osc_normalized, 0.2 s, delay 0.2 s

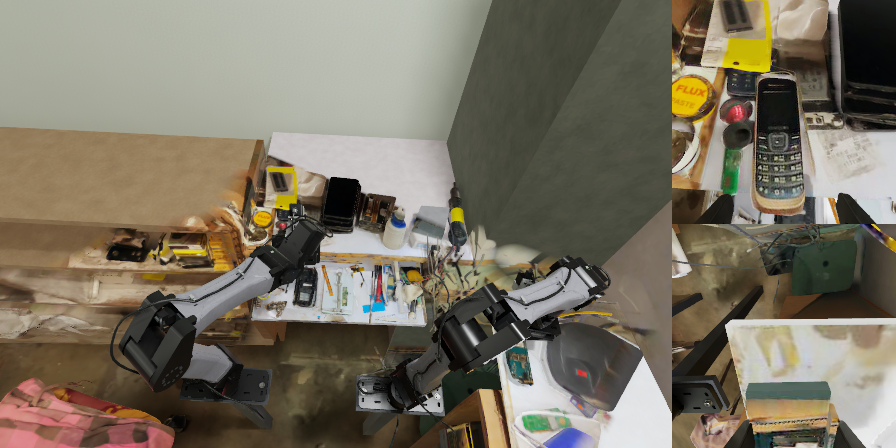R 125 -461 180, -10 6 -99, -11 -99 -5, 48. L 326 64 194, 73 4 -68, 5 -100 0, 70. Camera -174 -40 1029, 56 1 -83, 6 -100 3

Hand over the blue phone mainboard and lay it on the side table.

[-0.002, -0.001, -0.003, 0.000, 0.000, 0.000, 0.19, 0.000, 0.000, 0.000, 0.000, 0.000, 0.000, -0.52]
